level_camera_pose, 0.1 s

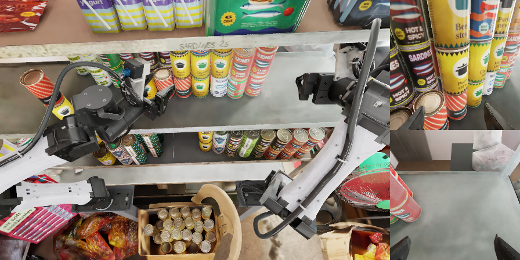R 299 410 365, -4 55 83, 100 3 3, 92. L -98 417 372, 58 9 81, 81 4 -59, 64. Camera 839, -2 88 48, 100 2 0
R575603341496555583600503503092 L475604343558509581581504441064

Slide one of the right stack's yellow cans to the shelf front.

L476600343556505582583501444064
